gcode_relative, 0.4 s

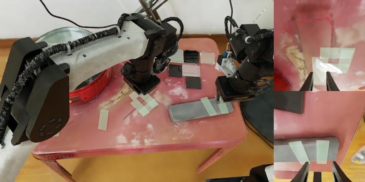R 254 -305 59, -3 -1 -100, 7 -100 0, 42. L 308 -40 45, -1 3 -100, -78 -62 -1, 22. Camera 10 3 582, 48 -6 -87, -7 -100 3

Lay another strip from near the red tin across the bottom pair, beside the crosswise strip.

T1 G91 G1 X-0.2 Y-0.8 Z0.8 A0.0 B-0.5 C0.3 S42.3
T2 G91 G1 X0.4 Y0.6 Z-0.6 A0.0 B0.0 C0.0 S16.7
